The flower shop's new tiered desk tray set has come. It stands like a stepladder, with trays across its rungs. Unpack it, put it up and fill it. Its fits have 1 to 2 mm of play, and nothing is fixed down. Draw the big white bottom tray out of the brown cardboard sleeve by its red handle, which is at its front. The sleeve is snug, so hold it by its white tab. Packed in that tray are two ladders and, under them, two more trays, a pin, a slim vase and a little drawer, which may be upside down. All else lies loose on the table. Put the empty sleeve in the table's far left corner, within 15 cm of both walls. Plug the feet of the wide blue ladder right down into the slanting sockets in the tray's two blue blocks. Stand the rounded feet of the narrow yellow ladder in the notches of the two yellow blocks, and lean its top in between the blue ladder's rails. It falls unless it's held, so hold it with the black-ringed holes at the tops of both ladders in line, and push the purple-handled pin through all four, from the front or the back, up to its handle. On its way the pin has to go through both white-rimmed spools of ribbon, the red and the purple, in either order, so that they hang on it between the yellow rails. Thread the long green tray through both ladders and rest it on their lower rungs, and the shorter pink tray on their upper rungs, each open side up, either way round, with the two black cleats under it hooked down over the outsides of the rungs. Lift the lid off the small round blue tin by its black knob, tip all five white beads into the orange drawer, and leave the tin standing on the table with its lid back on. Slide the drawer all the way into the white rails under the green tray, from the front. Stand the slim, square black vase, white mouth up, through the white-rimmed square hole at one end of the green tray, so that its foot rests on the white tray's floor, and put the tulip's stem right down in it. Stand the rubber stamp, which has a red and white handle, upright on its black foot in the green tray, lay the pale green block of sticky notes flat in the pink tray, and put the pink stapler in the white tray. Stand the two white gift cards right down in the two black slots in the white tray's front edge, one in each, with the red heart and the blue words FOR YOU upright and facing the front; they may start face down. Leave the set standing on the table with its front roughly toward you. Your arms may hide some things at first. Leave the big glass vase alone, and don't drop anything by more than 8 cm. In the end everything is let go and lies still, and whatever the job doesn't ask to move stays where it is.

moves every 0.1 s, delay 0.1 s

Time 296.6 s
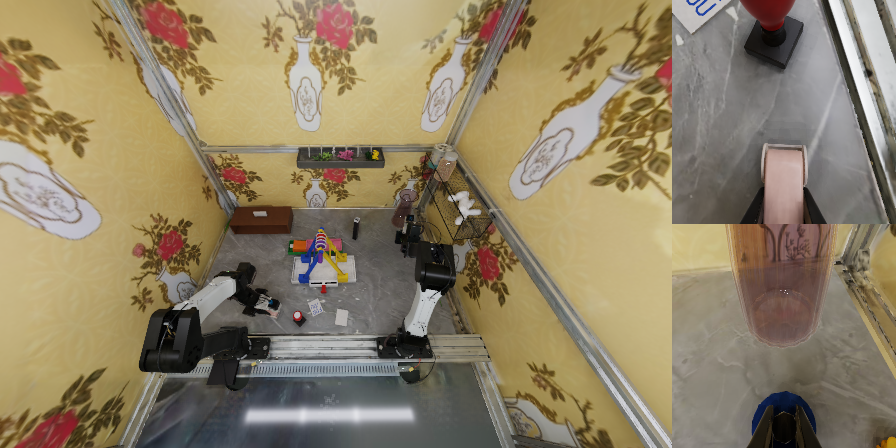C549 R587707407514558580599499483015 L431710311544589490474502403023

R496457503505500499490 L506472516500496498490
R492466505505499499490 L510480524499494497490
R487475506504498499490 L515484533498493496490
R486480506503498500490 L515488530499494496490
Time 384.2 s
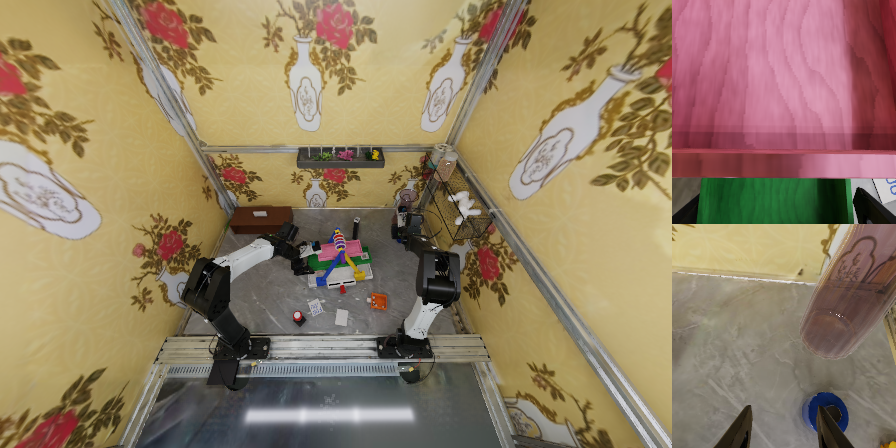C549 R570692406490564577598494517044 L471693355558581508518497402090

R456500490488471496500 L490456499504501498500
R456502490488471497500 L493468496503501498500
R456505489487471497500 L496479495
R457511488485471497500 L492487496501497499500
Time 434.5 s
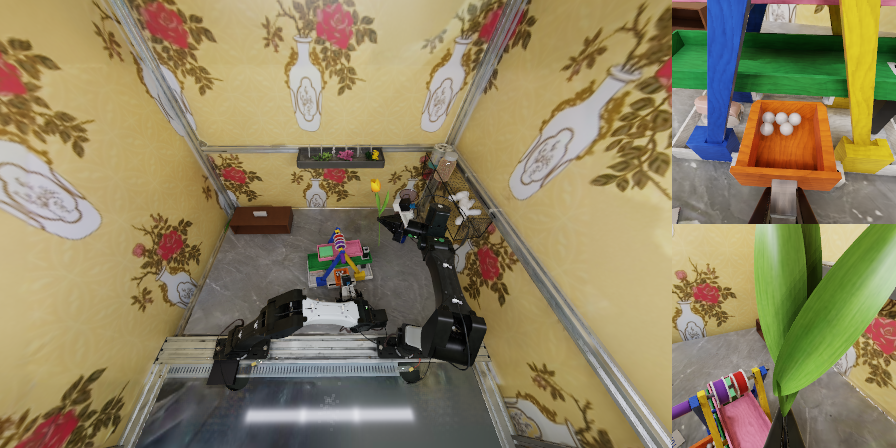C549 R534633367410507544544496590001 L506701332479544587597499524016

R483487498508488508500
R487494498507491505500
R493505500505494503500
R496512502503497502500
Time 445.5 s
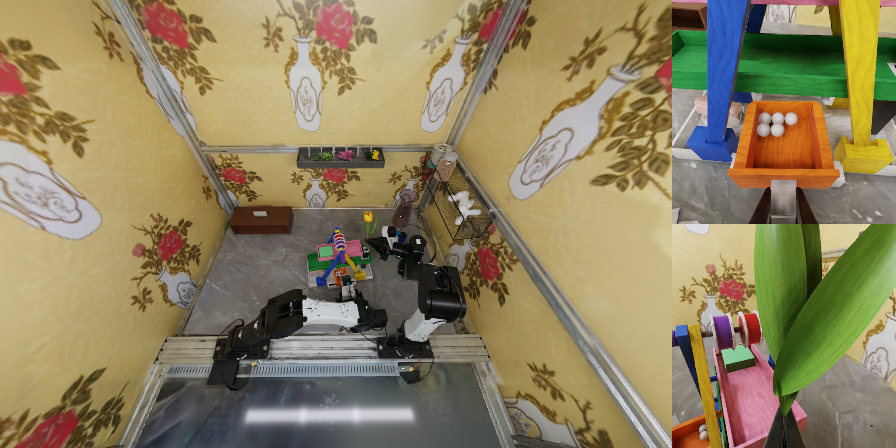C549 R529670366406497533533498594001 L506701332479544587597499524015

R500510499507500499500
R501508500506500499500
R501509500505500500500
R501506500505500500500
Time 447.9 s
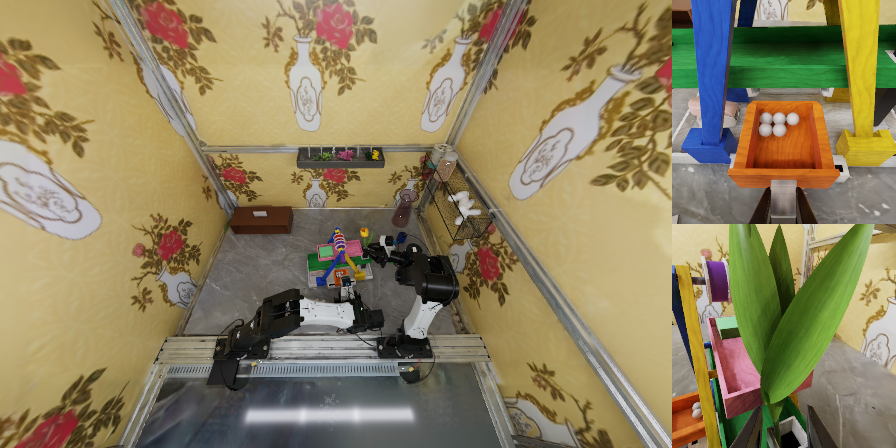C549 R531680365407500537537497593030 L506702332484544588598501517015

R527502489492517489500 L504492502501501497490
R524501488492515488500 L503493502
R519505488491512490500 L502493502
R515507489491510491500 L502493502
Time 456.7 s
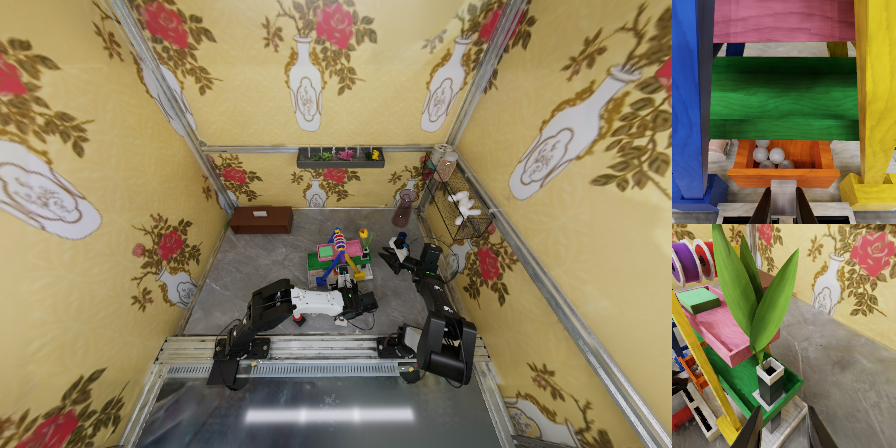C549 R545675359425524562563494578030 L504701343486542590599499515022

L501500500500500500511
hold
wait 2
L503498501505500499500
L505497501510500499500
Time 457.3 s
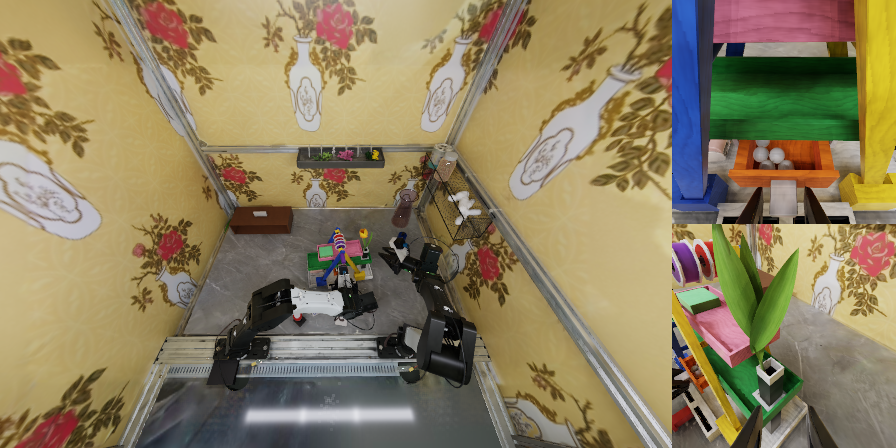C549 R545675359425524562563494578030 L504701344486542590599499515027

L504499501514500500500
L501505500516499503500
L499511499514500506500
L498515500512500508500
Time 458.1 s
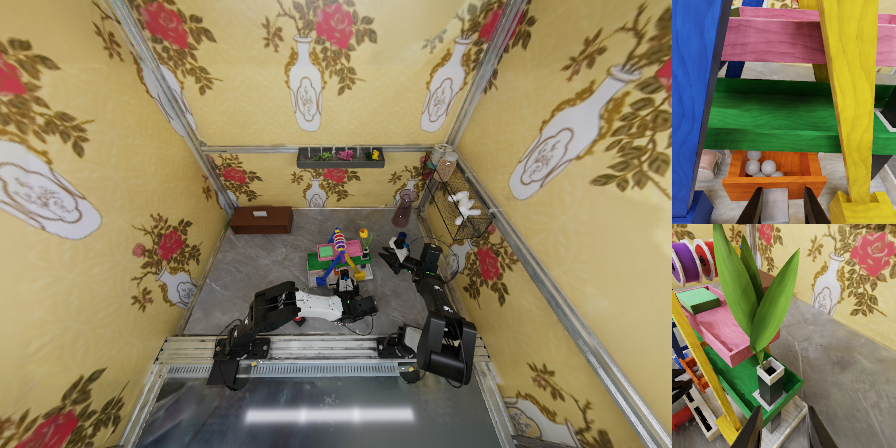C549 R545675359425524562563494578030 L506699345488524596599494514027

L494513511501499505500
L493513512501499505500
L493513511501499505500
L493512511500499505500
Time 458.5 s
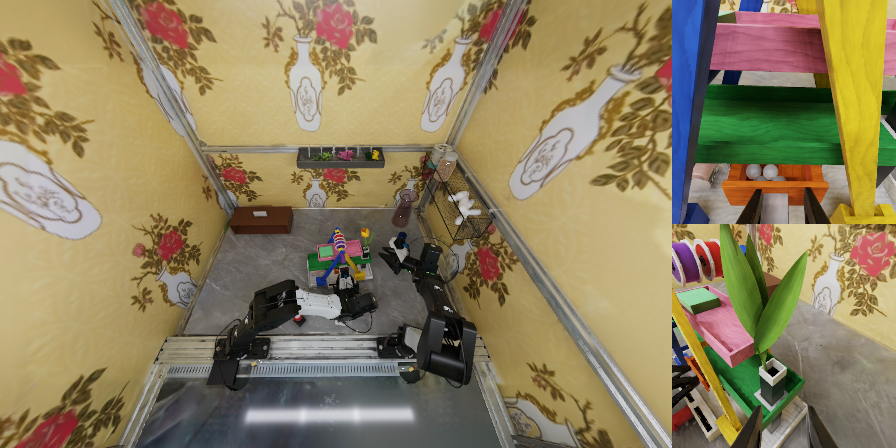C549 R545675359425524562563494578030 L505699348487523597599495514027

L493512510500499505500
L493512508500499505500
L494512505499500505500
L495512502499500504500
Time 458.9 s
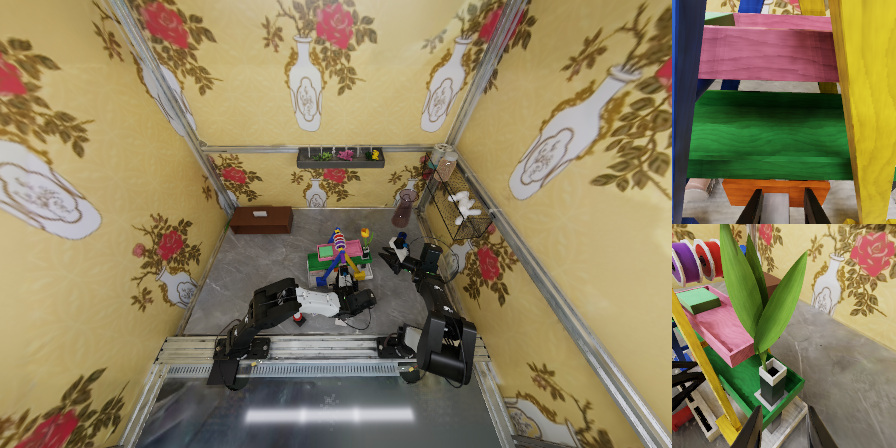C549 R545675359425524562563494578030 L505699350486522597599495515027

L495512502499500504500
L495512502499500504500
L495512501499500504500
L496510501499499503500
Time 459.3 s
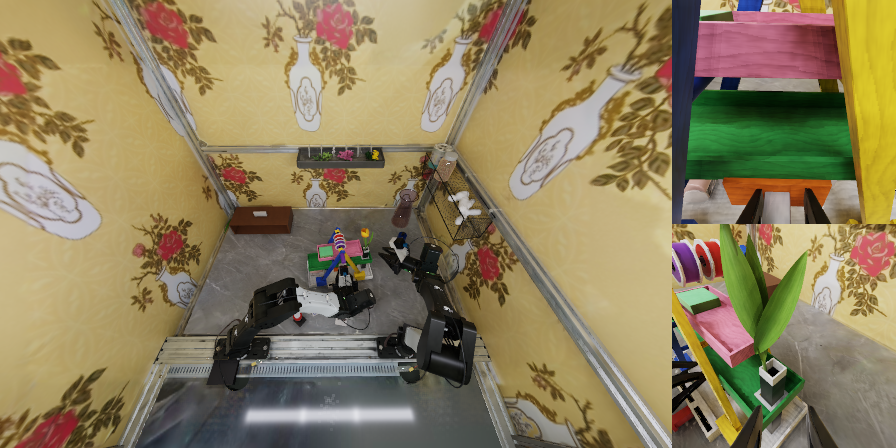C549 R545675359425524562563494578030 L504700350486522597599497515027

L498508501
L498507501
L499505501
hold
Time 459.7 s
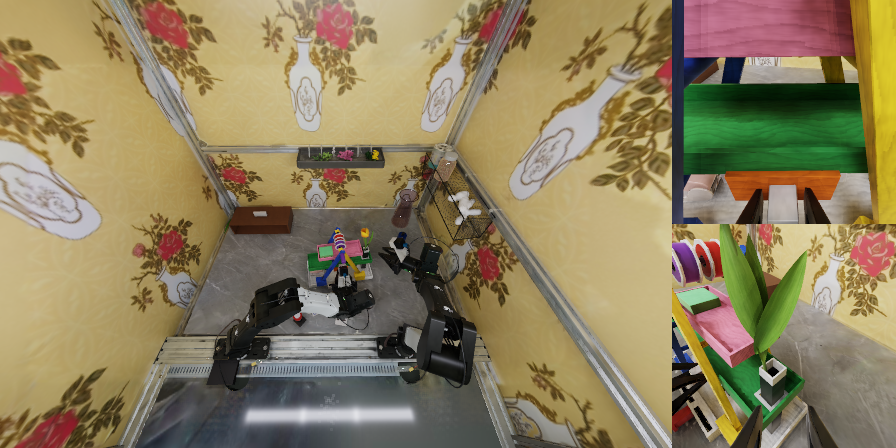C549 R545675359425524562563494578030 L504702350486522596599500515027

hold
hold
hold
hold
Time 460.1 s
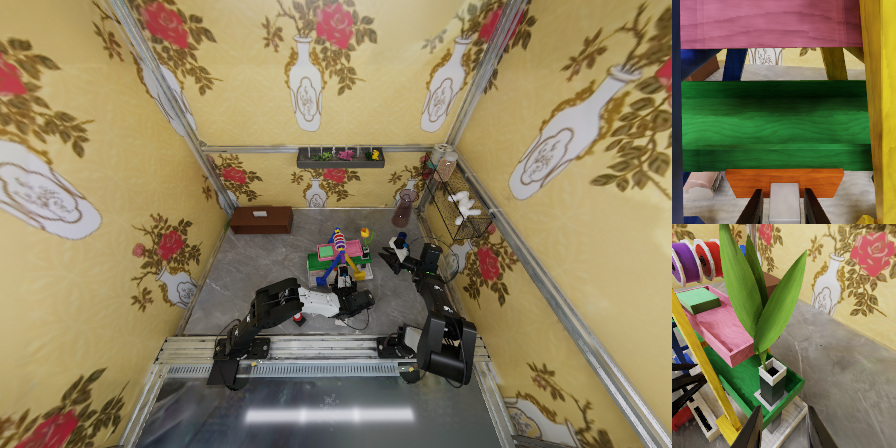C549 R545675359425524562563494578030 L503702350485522596599500515027

hold
hold
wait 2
L501498498
L502498495500501500500
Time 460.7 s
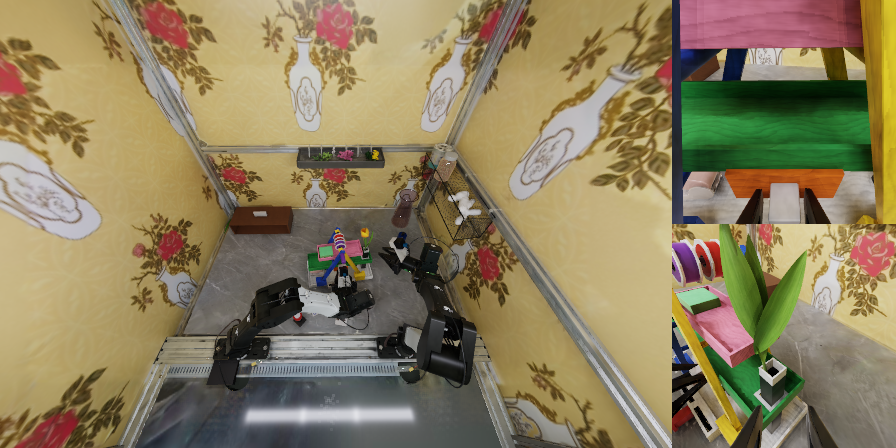C549 R545675359425524562563494578030 L503702350485522596599499515027

L501499494
L500499492
L498499487500500501500
L497498482500500502500
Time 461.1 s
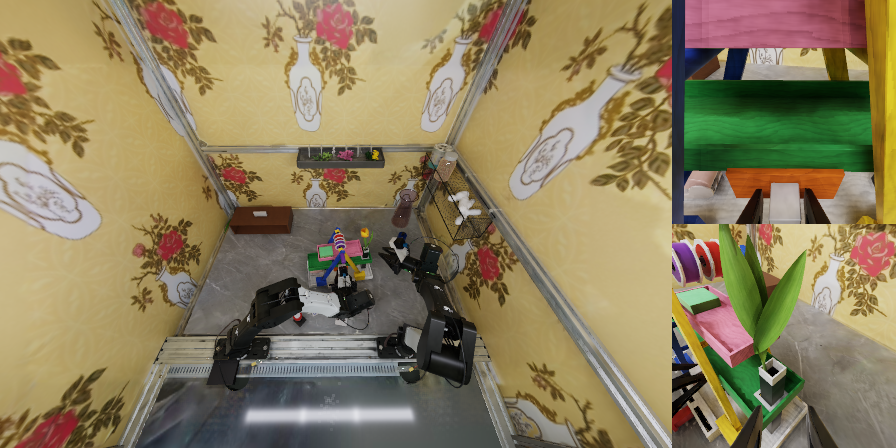C549 R545675359425524562563494578030 L503702350484523596599499516027

L502495475500500501500
L507493466500502501500
L505494464498505501500
L497497466496506503500
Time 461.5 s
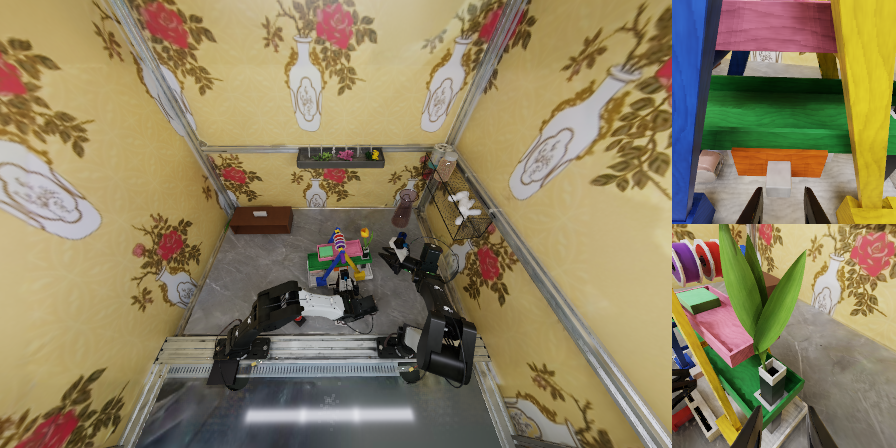C549 R545675359425524562563494578030 L507700343487524596599495515027

L480500469493509505535
L470497469489513504535
L465492468487515503518
L471490468486518501500
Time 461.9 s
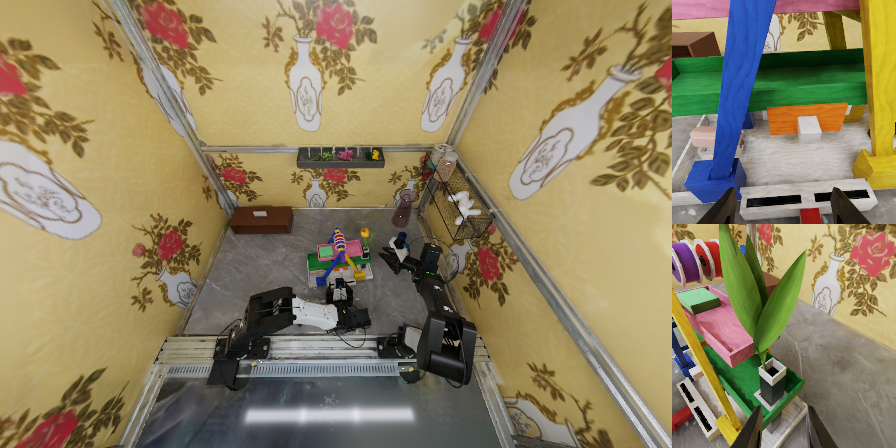C549 R545675359425524562563494578030 L496702335492531595600504507061

L481494471488516501500
L478500471488517503500
L476502470487518504500
L475503472488517504500
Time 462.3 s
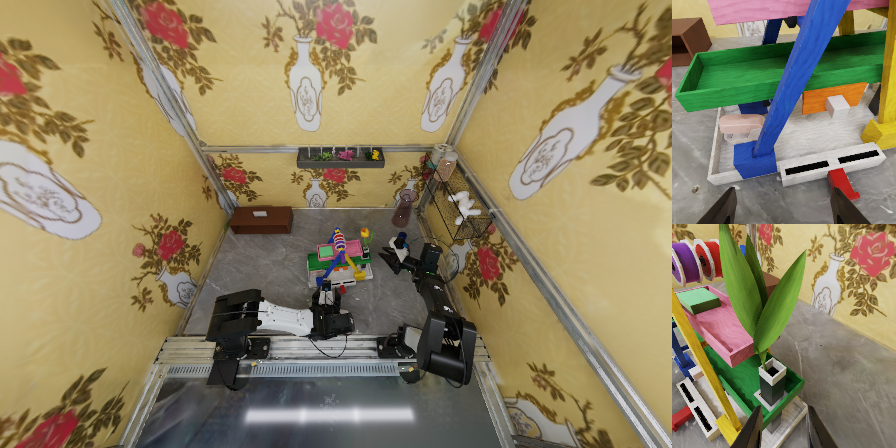C549 R545675359425524562563494578030 L485700326506543590599505491061

L476500471487517503500
L475502470487517504500
L474504471488517505500
L470505470487517506500
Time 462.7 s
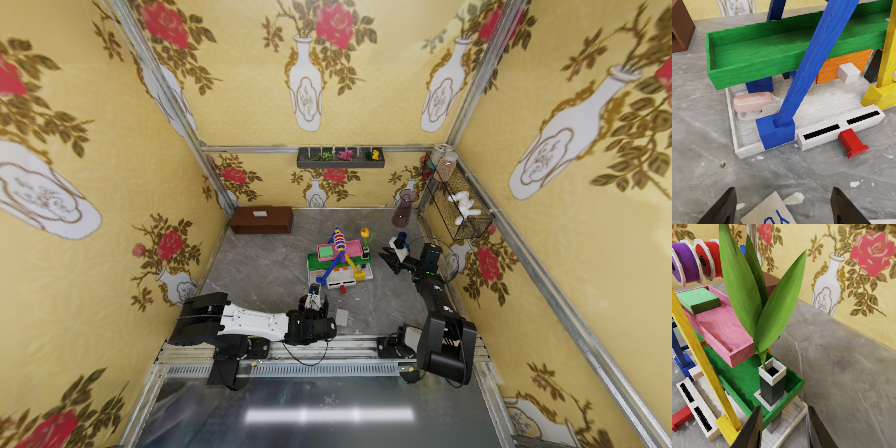C549 R545675359425524562563494578030 L478699320517551584598503479061

L469506471488517507500
L469507471488516507500
L473507474490515507500
L476509478491513507500
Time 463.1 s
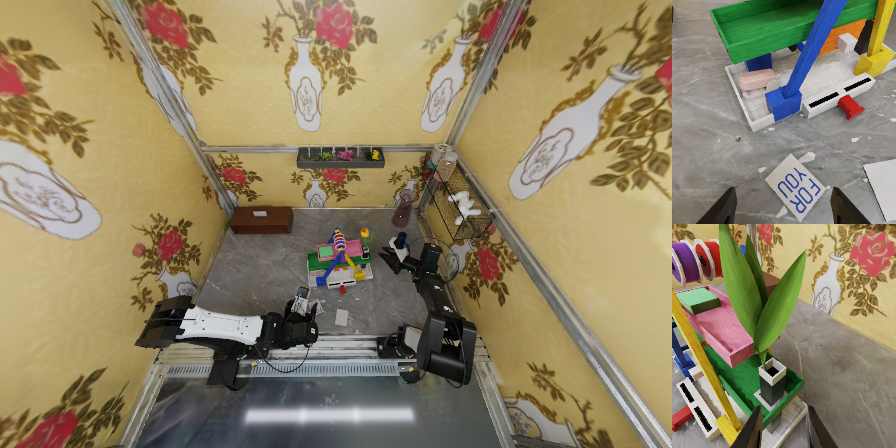C549 R545675359425524562563494578030 L470697313527559576594500467061

L479509481493512507500
L482509483494511506500
L485508485495510505500
L488508487496508505500
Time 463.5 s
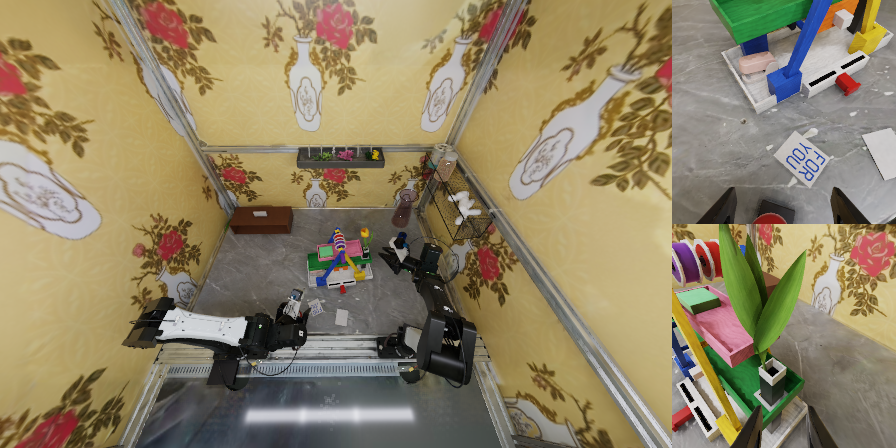C549 R545675359425524562563494578030 L465697309531564570591499459061

L489507488496507504500
L490507488496507503500
L489505488496508502500
L489505489497508502500
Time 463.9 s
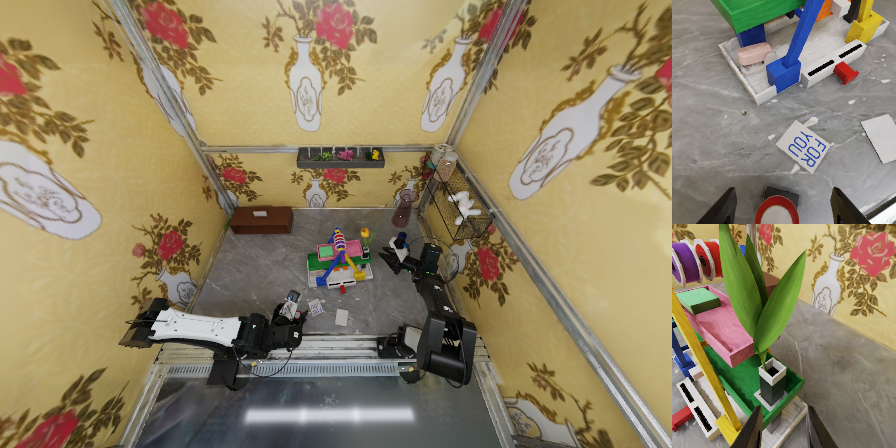C549 R545675359425524562563494578030 L464697307533566567590498457061

L492506491498507503500
L494508492498506503500
L496508493499505503500
L496508494499505503500
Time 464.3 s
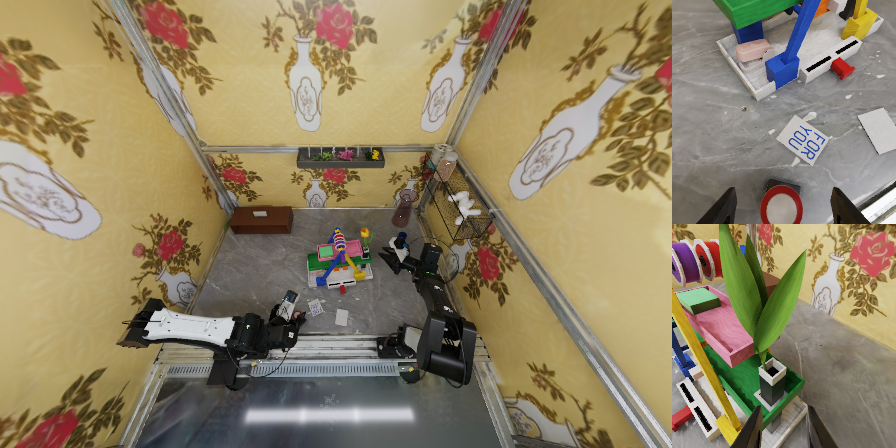C549 R545675359425524562563494578030 L462697306535567566589498455061

L497507494499504503500
L497506495499504502500
L498505495499503502500
L499503497
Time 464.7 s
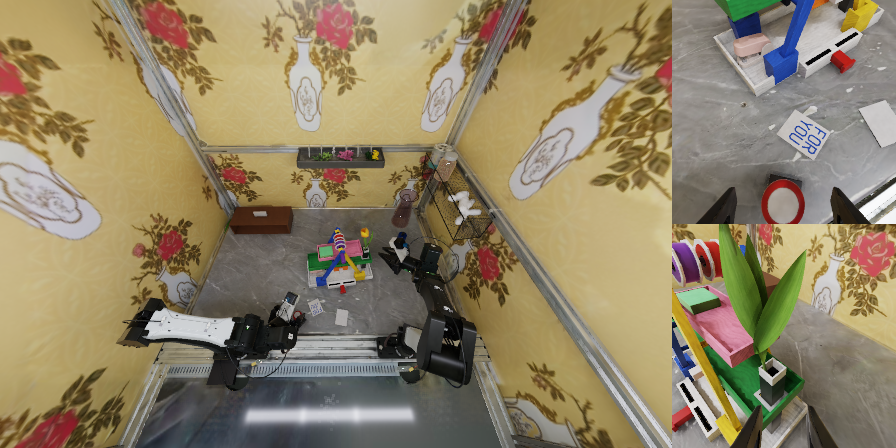C549 R545675359425524562563494578030 L462698305535568564588499453061

L500501498
hold
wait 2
L502505501500500498500
L504510502500500497500
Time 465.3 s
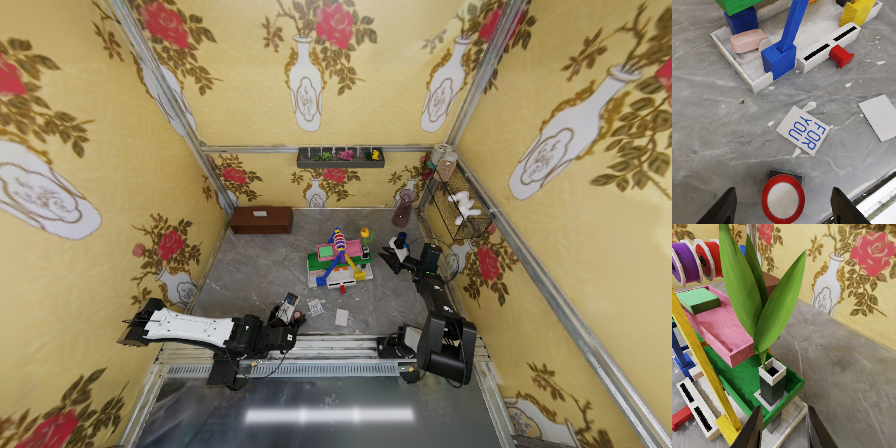C549 R545675359425524562563494578030 L461699304535568564588499452061

L504516502
L506514501500500497500
L507511501500500496500
L507508501500500496500
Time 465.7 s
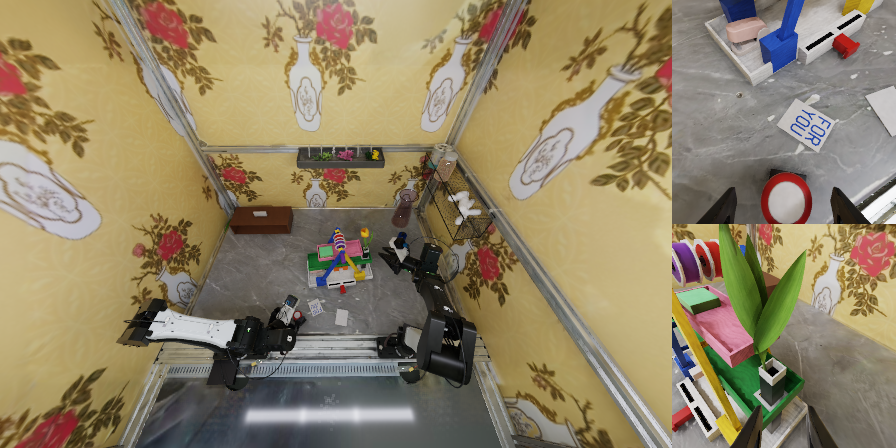C549 R545675359425524562563494578030 L461705304536568563587500451061

L505507501500499497500
L505506501
L504506502
L502506502500499498500
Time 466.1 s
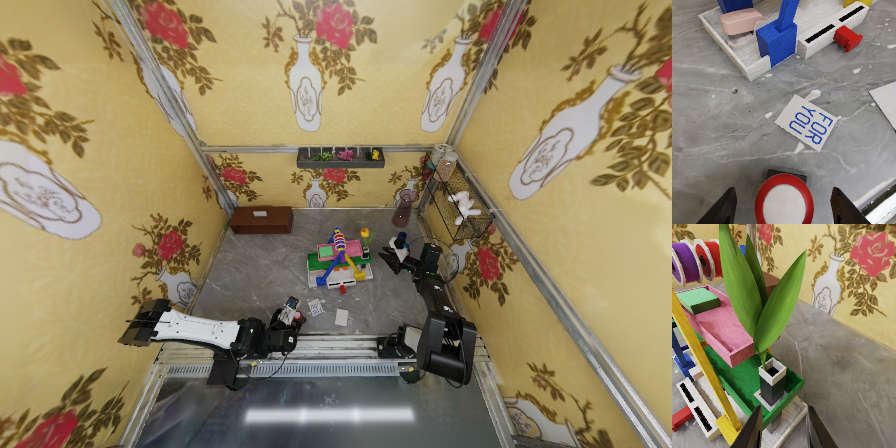C549 R545675359425524562563494578030 L461708304536569563587500451061

L502506502
L503503501
L503501501
L504498501
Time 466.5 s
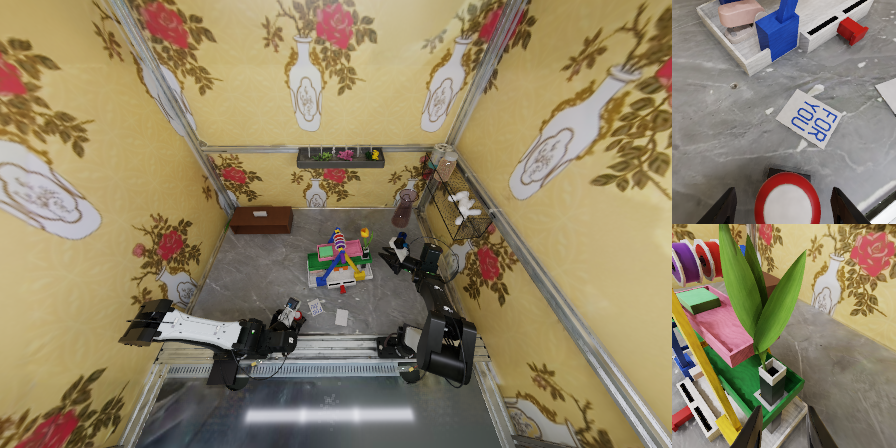C549 R545675359425524562563494578030 L461709304536569563587500450061

L503499501
L503499501
L502499501
L502499501
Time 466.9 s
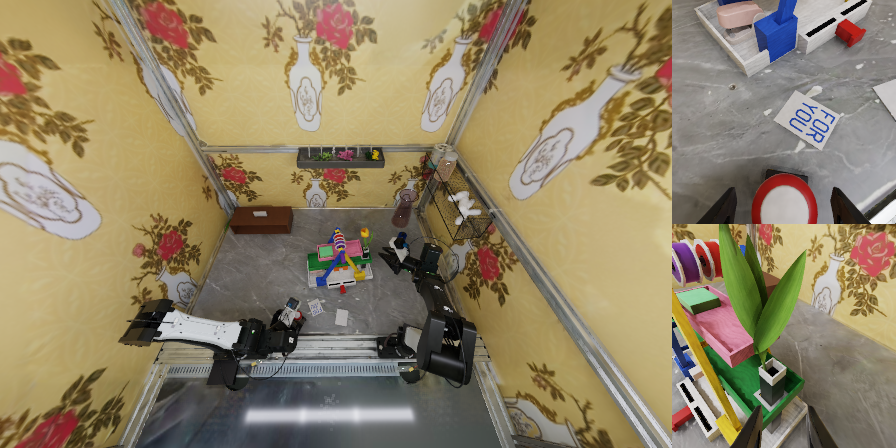C549 R545675359425524562563494578030 L461709304537568563587499450061

L501499501
hold
hold
hold
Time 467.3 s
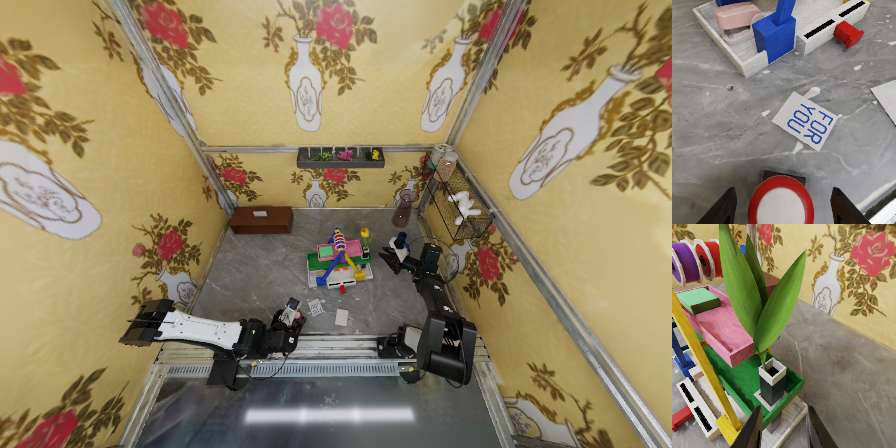C549 R545675359425524562563494578030 L462709304537568563587498450061

hold
L500500501500500500460
L500500501500500500460
L500500500500500500460
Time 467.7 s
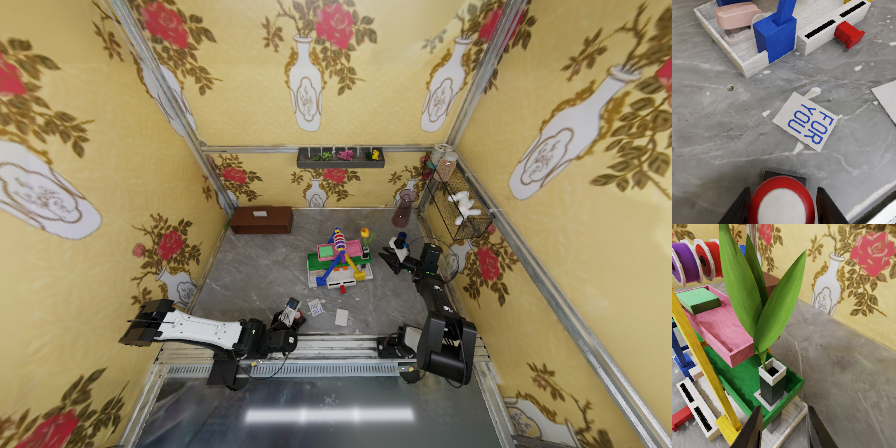C549 R545675359425524562563494578030 L462709305537568563587498451035

L500500500500500501466
L500500500500500501466
L500500500500500500466
L498491499500501501490
L496484499500501503490
L499474499500504504490
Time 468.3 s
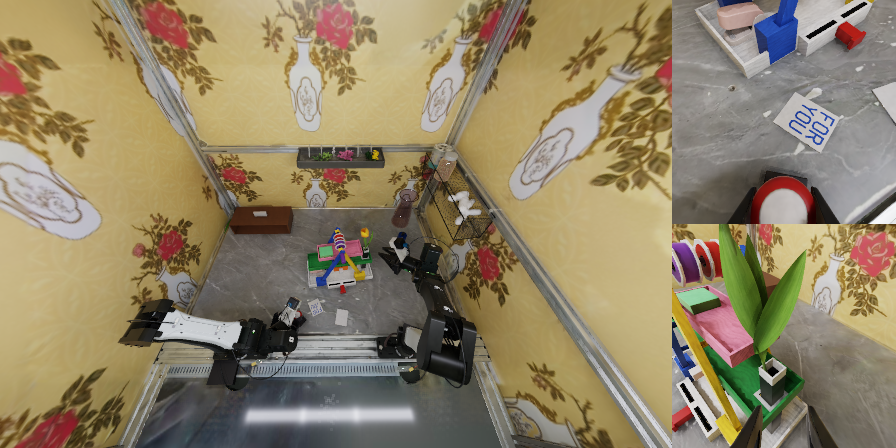C549 R545675359425524562563494578030 L461709305536569563587500451035

L505464499500507502490
L508464504499513502490
L507469509499518503490
L505469522500523503490
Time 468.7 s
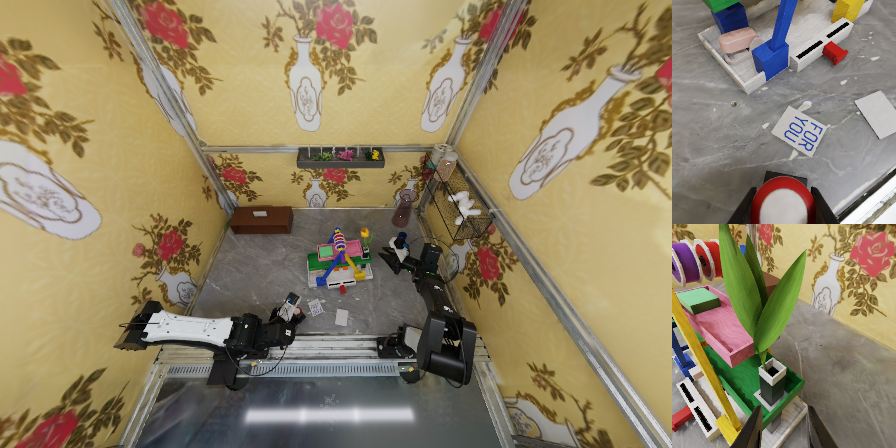C549 R545675359425524562563494578030 L462699307540569560584498446035

L507465531501529502490
L509457540502532500490
L515449542504537498490
L520449542505541497490
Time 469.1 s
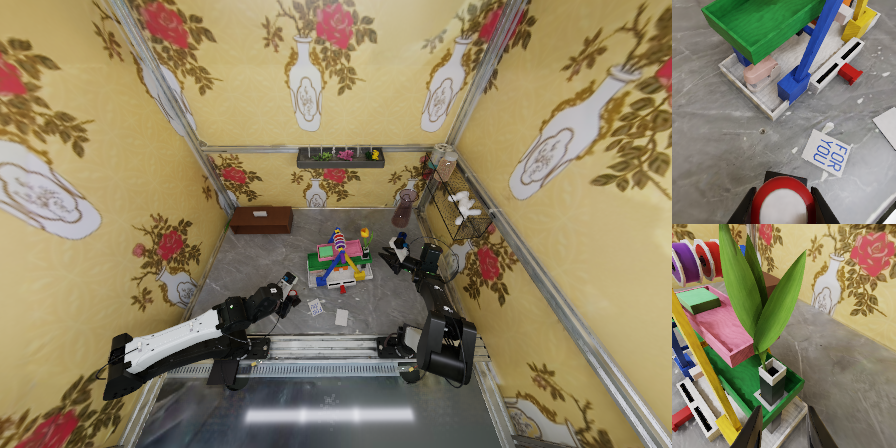C549 R545675359425524562563494578030 L457689323544572554578499437035

L522450543505542496490
L522457537505539495490
L521463531505534494490
L519468525505530494490
